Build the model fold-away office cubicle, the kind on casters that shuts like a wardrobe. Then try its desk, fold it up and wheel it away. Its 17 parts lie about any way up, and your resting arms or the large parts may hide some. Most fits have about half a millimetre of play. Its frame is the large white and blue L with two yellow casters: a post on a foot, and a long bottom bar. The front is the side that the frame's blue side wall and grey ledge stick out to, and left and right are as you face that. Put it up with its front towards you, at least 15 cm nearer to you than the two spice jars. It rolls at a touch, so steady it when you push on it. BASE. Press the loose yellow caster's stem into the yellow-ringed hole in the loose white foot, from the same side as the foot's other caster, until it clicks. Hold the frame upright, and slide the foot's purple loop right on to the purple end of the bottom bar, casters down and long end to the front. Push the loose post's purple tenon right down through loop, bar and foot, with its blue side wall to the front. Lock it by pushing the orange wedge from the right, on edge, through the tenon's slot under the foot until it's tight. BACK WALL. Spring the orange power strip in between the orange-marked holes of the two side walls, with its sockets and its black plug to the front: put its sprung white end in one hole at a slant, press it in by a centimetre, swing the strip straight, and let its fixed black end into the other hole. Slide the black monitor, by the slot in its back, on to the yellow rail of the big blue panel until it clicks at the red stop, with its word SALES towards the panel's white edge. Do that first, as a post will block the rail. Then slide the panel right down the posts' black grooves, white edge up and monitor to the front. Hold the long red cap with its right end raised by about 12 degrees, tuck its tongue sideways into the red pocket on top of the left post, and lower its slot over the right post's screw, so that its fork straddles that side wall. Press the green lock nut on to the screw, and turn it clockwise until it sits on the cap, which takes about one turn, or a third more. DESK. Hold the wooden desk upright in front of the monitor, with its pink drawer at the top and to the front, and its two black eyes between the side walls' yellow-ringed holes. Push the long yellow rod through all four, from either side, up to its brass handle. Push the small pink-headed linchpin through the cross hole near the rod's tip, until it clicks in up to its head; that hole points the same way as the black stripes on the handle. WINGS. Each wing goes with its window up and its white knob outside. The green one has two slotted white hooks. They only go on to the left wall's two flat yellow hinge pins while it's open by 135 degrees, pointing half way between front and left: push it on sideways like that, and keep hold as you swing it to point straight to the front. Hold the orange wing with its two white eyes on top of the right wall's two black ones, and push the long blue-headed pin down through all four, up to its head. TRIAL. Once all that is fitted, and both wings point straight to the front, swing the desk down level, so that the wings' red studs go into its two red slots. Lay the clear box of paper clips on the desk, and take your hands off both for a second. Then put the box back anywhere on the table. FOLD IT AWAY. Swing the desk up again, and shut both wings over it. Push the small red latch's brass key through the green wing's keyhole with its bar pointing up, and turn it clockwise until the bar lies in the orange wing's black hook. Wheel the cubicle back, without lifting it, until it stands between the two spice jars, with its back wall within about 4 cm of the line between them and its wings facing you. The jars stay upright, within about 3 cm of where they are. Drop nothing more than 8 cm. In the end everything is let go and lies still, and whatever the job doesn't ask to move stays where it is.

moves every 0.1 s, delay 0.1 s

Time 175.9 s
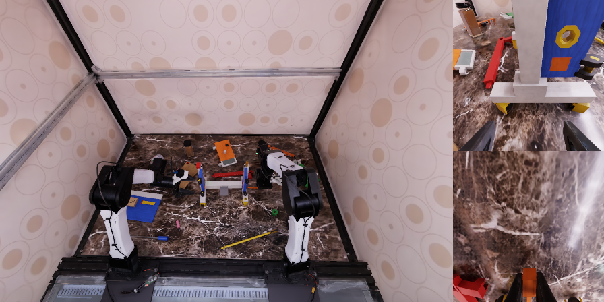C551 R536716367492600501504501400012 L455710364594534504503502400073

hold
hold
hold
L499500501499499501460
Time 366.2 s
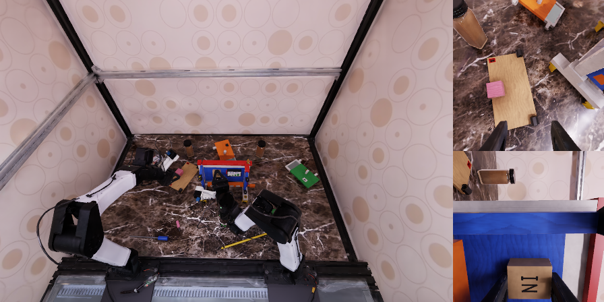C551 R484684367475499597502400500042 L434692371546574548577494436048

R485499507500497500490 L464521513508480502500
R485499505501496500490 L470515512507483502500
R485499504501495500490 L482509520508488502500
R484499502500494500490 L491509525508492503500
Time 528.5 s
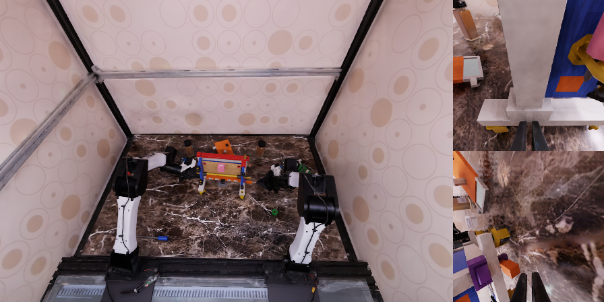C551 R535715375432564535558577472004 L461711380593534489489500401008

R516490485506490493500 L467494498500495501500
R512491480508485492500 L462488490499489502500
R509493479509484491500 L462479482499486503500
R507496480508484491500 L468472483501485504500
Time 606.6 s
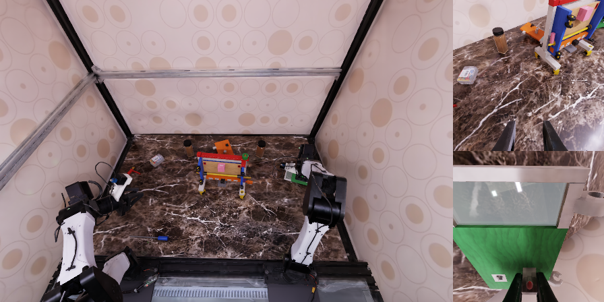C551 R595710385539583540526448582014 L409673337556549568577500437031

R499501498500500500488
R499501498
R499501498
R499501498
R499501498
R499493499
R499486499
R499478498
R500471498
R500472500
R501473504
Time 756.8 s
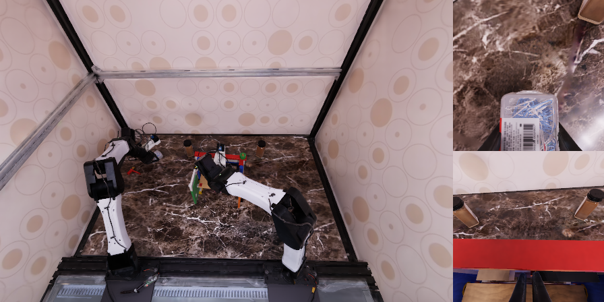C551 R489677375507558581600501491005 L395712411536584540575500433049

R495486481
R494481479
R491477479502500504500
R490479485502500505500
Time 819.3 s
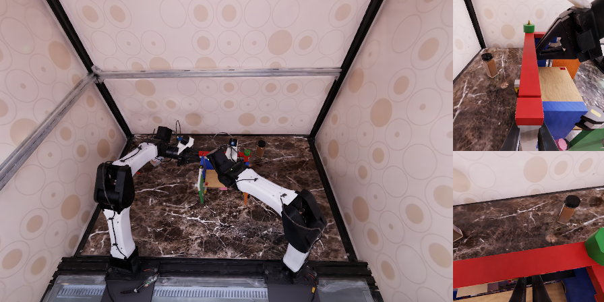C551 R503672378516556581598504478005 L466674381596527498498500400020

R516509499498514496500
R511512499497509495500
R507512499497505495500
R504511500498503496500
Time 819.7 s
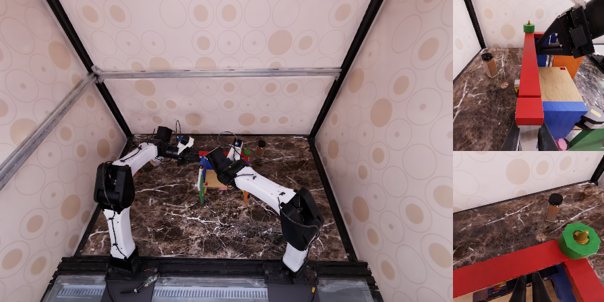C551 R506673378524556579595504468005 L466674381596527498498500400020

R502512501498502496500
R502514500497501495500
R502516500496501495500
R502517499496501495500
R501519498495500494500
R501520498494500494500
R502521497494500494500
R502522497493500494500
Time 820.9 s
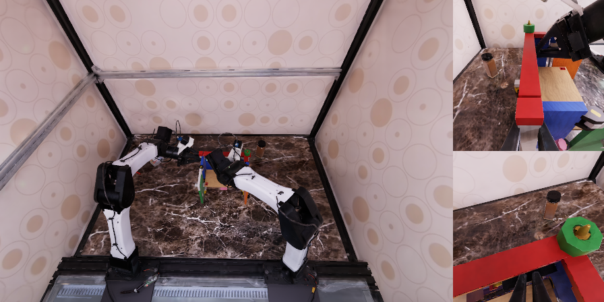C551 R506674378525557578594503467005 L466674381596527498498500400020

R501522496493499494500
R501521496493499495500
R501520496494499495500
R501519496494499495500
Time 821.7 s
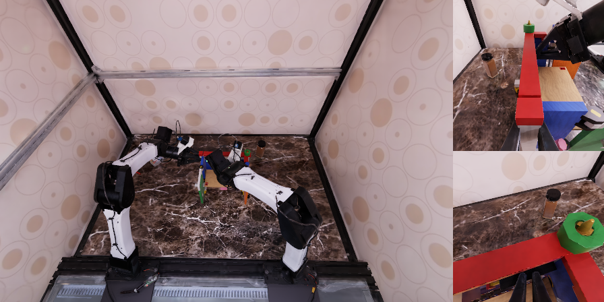C551 R507676377526557578594501467005 L466674381596527498498500400020

R500516497494499496500
R500516497494499497500
R498516497494499497500
R496516497494498497500
R494515497494498497500
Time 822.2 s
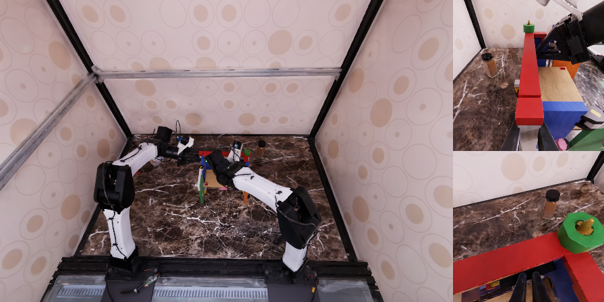C551 R507676378527557578594501467005 L466674381596527498498500400020

R493515497494498497500
R492515498494499497500
R491515498494499498500
R490515498494498499500
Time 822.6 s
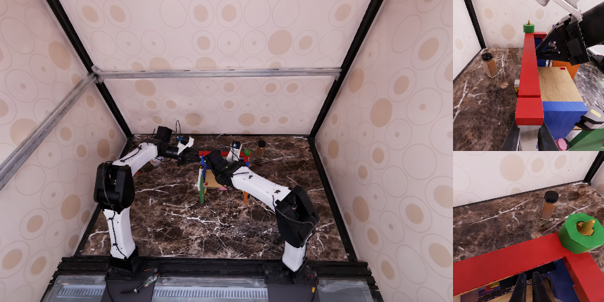C551 R506675378530556577594498466005 L466674381596527498498500400020

R488514498494498500500
R487514498494497501500
R486514498494497501500
R484514498495497502500
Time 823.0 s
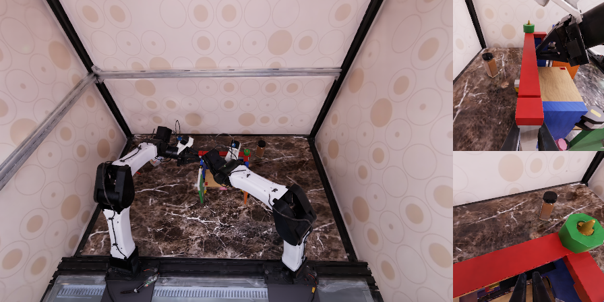C551 R506675378531556577593496465005 L466674381596527498498500400020

R483514498495497502500
R483514497495496502500
R485514497495496503500
R486514497495496503500
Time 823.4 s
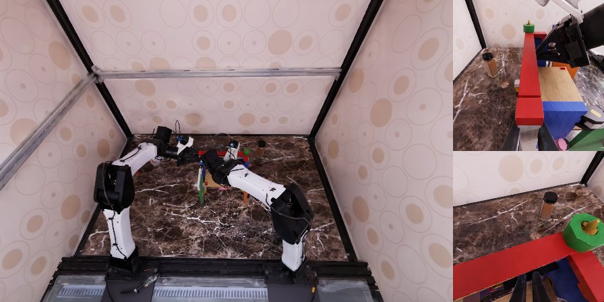C551 R505675378532556577593496464005 L466674381596527498498500400020

R486514497495496503500
R487514497494496503500
R487514497494496503500
R486514497494496502500
R486514497495496502500
R485514497495496503500
R483514497495496503500
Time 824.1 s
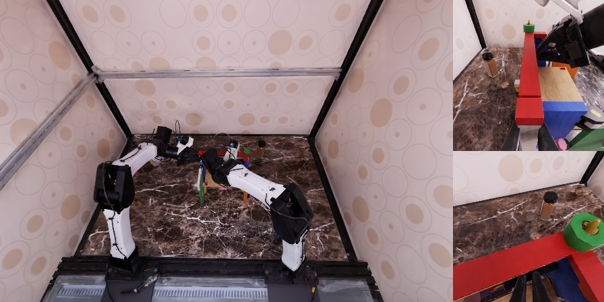C551 R505675378532556577593496464005 L466674381596527498498500400020

R482514496495496503500
R481514496495496502500
R481514496494496502500
R482514496494496502500
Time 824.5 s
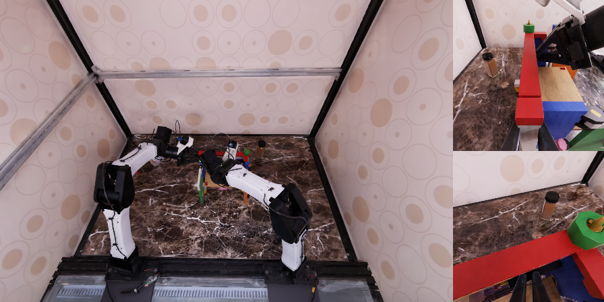C551 R503675378532555577593496464005 L466674381596527498498500400020

R483514496494496502500
R483514495495496502500
R483513495495496502500
R482513495495496502500
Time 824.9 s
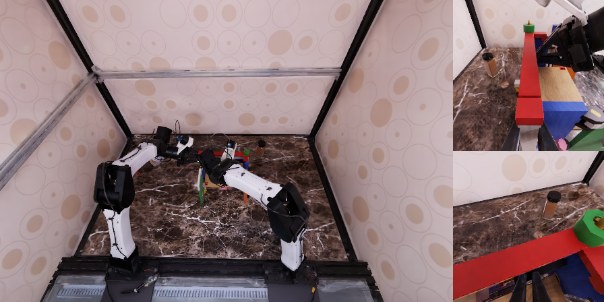C551 R502675378532556577593496464005 L466674381596527498498500400020

R484513496494496502500
R486513496494497502500
R488513496495497502500
R488513496495497502500
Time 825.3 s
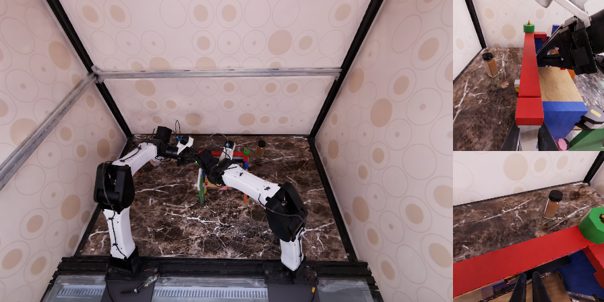C551 R501675378532556577593496464005 L466674381596527498498500400020

R488513496495496502500
R488513496495496502500
R489513497495496502500
R489513497495496502500
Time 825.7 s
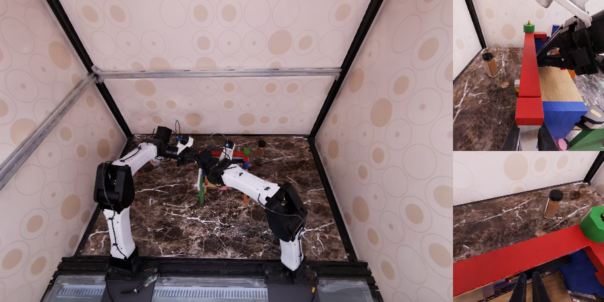C551 R500675378532556577593496464005 L466674381596527498498500400020

R489512497495496502500
R493508498497497503529
R497504498499497503529
R500500499500497504517
R507489501504500503500
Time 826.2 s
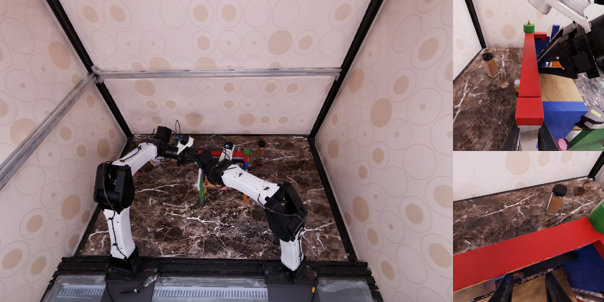C551 R499680377529560575594496467033 L466674381596527498498500400020

R506476500506499503500
R505468496507497504500
R505466490507497504500
R504466486507498503500
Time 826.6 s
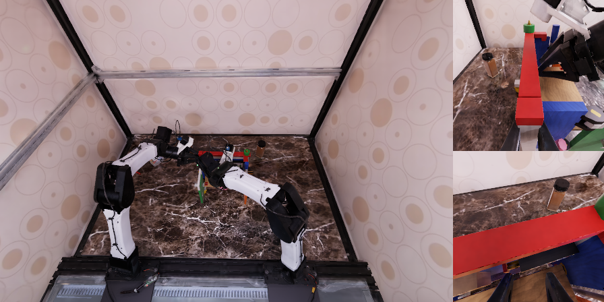C551 R501679375527560575595496469034 L466674381596527498498500400020

R503471487506495497500
R503477487504492490500
R507482492504489484500
R508481497505487481500
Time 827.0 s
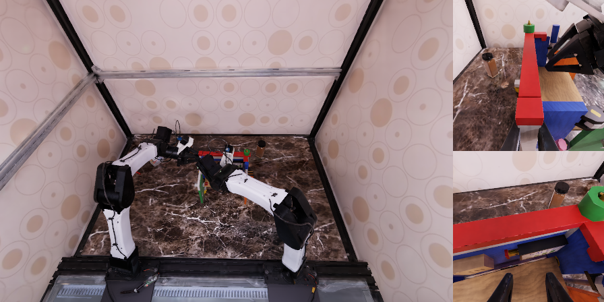C551 R500677370524560577597491477034 L466674381596527498498500400020

R508479501506486479500
R506475503507485479500
R505474504507484479500
R505474503507484479500
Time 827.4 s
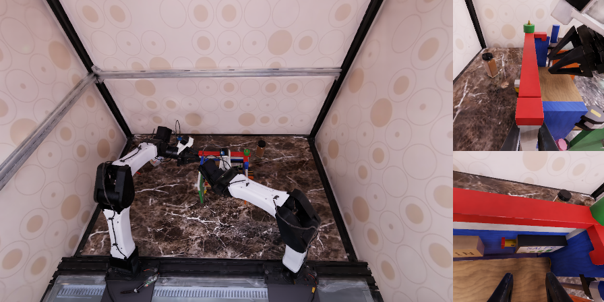C551 R501679369523557579595469494034 L466674381596527498498500400020

R505474504508484479500
R504475504508485479500
R504475504508485480500
R504475505508485480500
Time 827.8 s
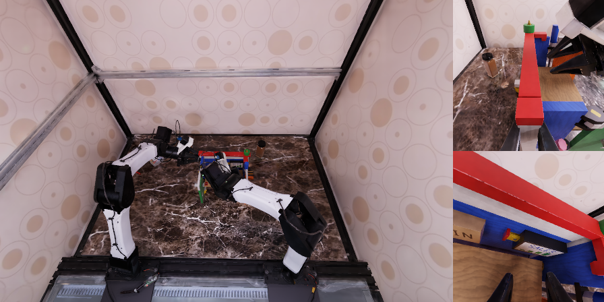C551 R502680369520553582585449512034 L466674381596527498498500400020

R504474505508484480500
R504474505507484480500
R503474505507485481500
R502475505507484481500
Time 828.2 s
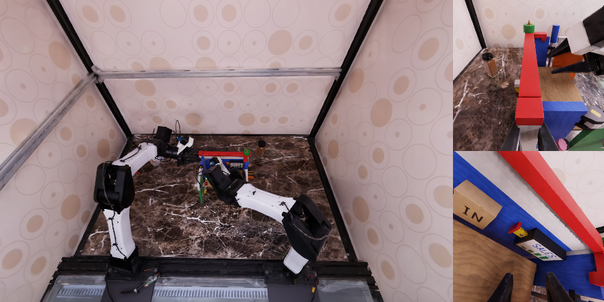C551 R503680369517549585568431526034 L466674381596527498498500400020

R503477505506484481500
R504478505506484481500
R504477506506484482500
R504477506506484482500
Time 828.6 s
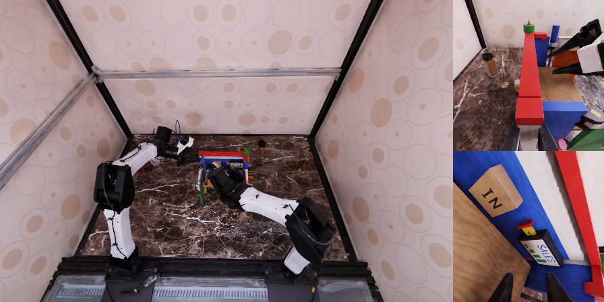C551 R503681368512547587545419538034 L466674381596527498498500400020

R503477506506484482500
R502477506506484482500
R502478506506484482500
R503478505506484482500
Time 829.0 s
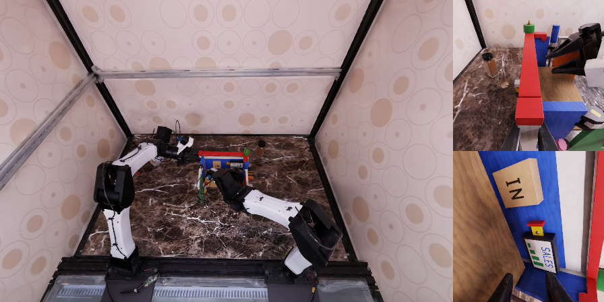C551 R504682368507547588520413545034 L466674381596527498498500400020

R503479508506488487500
R502479511507491492500
R501480513507495497500
R502482513507496499500
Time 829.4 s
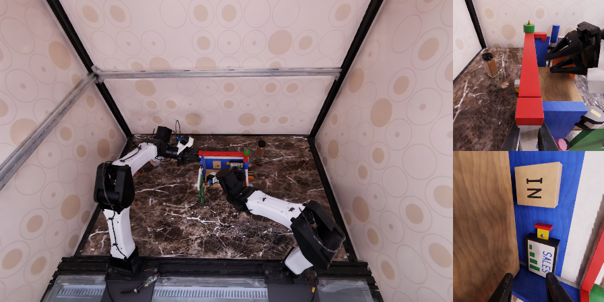C551 R504681370503546589502411546034 L466674381596527498498500400020

R502485513506497499500
R502486511506498500500
R501487509505499501500
R501487507505500502500
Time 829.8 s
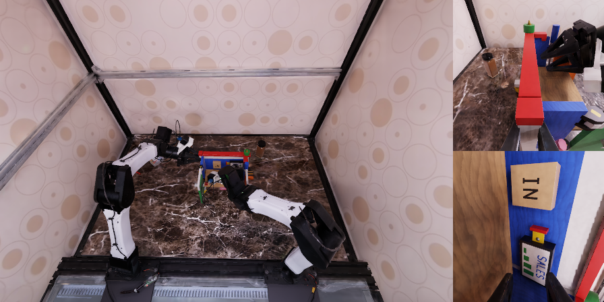C551 R504681372501545589498411545034 L466674381596527498498500400020

R502487506505501502500
R503486506505502503500
R503486506505502503500
R503487505505502503500
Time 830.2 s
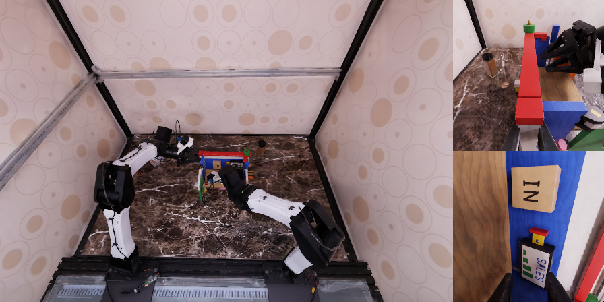C551 R504681372500544590498410544034 L466674381596527498498500400020

R502489503504501502500
R501491502503501501500
R502493500
R502495500
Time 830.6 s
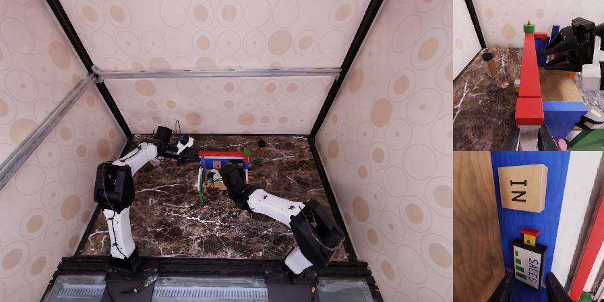C551 R504679373500542591500409542034 L466674381596527498498500400020

R502495500
R501496499
R501497500
hold
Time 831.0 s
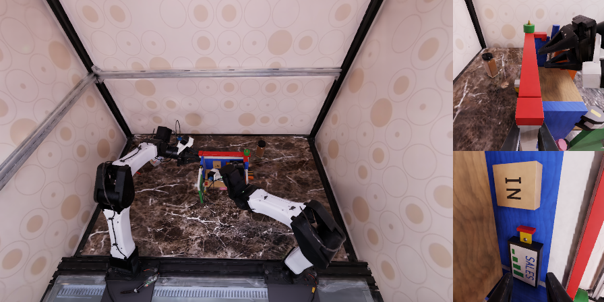C551 R505678373501541591500409541034 L466674381596527498498500400020

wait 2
R500502503
R499503507
R499504510
R497505513501499500500
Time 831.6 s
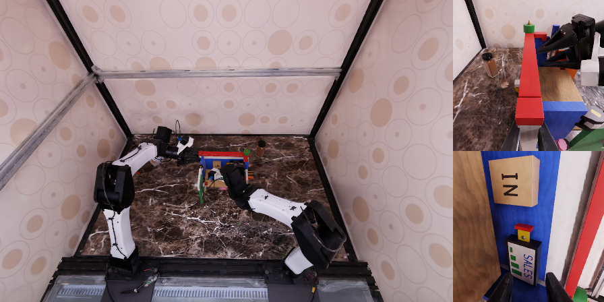C551 R506678374502541591501409541034 L466674381596527498498500400020

R495507511
R493507508
R492507505
R493508503
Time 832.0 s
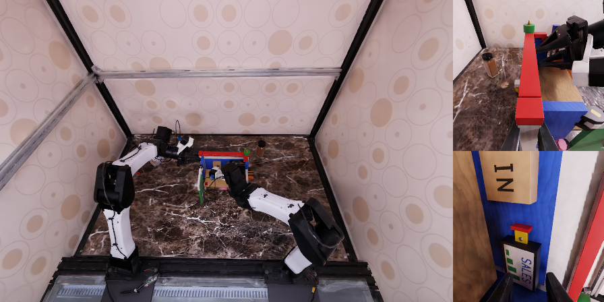C551 R506678376502539592501408539034 L466674381596527498498500400020

R494513502497498499500
R495517500496497498500
R496520499495497497500
R497521497494497497500
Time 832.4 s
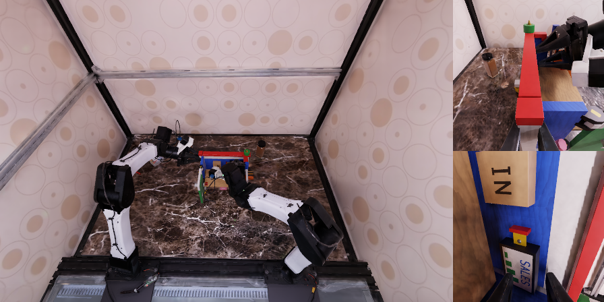C551 R506678376502539592500408539034 L466674381596527498498500400020

R497524496493497496500
R498527495492497496500
R499529495491497495500
R500531494491497494500
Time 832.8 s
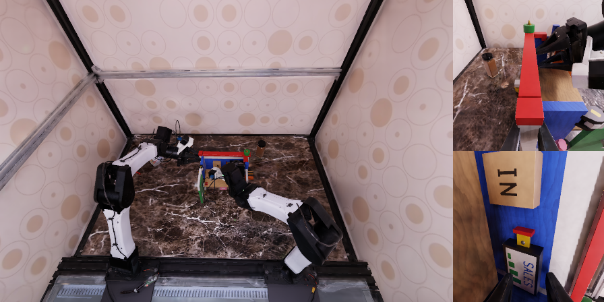C551 R506680376502541591499409541034 L466674381596527498498500400020

R500531493491497494500
R501532493490497494500
R501533492490497494500
R502536491489497493500
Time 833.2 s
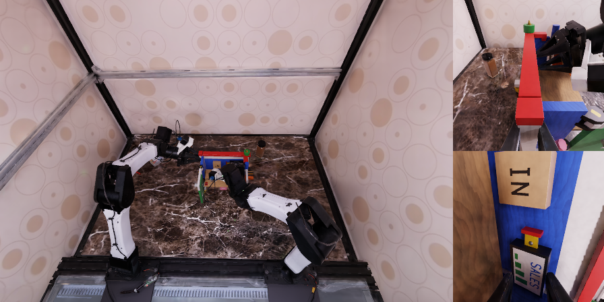C551 R506681376502542591498409542034 L466674381596527498498500400020

R502536491489497493500
R503539490488497492500
R503541489487497492500
R504542489487497491500
R504542489487497491500
R503542489487497491500
R503542489487497491500
R504542489487497491500
R504541489487497492500
R504541489487497491500
R503541489487497491500
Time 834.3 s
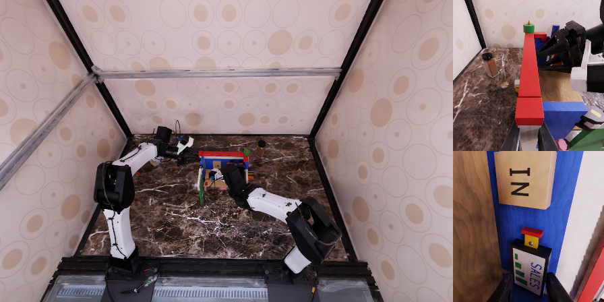C551 R506681376502541591499409541035 L466674381596527498498500400020

R504541489487497491500
R502545486485496491500 L501500500
R501550483483494490500 L502500499500501499490
R498550483483493491500 L502500499
R495548483484493491500 L503500498
R492548483484491492500 L504499497
R490548483484491492500 L505499497500502499490
R489548483484490493500 L505499497
R487548483484489493500 L506499496
R485548483484488493500 L506499496
R483548482483488493500 L507498496
R482548482483487493500 L507498496500503499490
R481548482483487493500 L507498495500503499490
R479548482483486493500 L507498495500503498490
R478548481483486494500 L508498496500503498490
R478548481483486494500 L508498496500503498490
R477547481483486494500 L508498496500503498490
R477548481483486493500 L507498496500503498490
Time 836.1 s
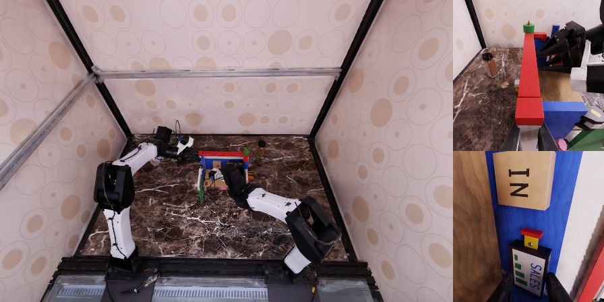C551 R505681376502541591499409541035 L466674381596527498498500400020

R478547481483486493500 L508498496500503498490
R479547481483486493500 L507498496500503498490
R479547481483486493500 L507498496500503498490
R479547481483486494500 L507498496500503498490
R479547481483486494500 L508498496500503498490
R479547481483486494500 L507498496500503498490
R479547481483486494500 L507498496500503498490
R479551479481485493500 L508498496500503498490
R478555477480484492500 L509497495500503498490
R478556476480484492500 L509497495500503498490
R477556476480483492500 L509497495500503498490
R475555476480483493500 L510497494500504498490
R473555475480482493500 L510497494500504498490
R471555475480481493500 L511497493500504498490
R470555475480481494500 L511497494501504498490
R468555474480480494500 L512496493501504498490
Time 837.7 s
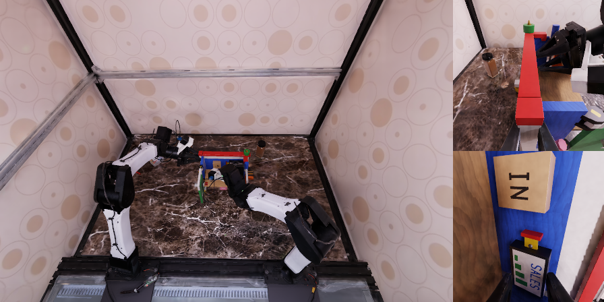C551 R505681376501541591499409541035 L466674381596527498498500400020

R467555474479480494500 L512496493501504498490
R466554473479479494500 L512496492500505498490
R466554473479479494500 L512496492500505498490
R467554473479479494500 L513496493501505498490
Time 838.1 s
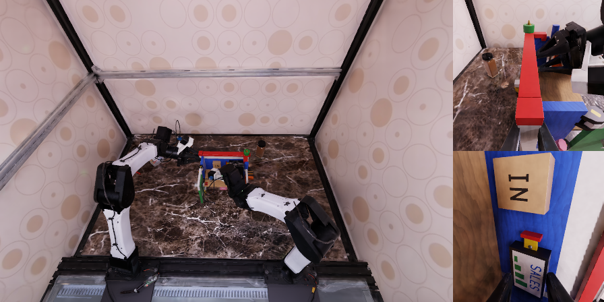C551 R504681376501541591499409541035 L466674381596527498498501400020

R468555473479480494500 L512496493500504497490
R472555474480481493500 L512496493500504497490
R475554474480482493500 L512497493500504497490
R476555474480483492500 L512497493500504498490
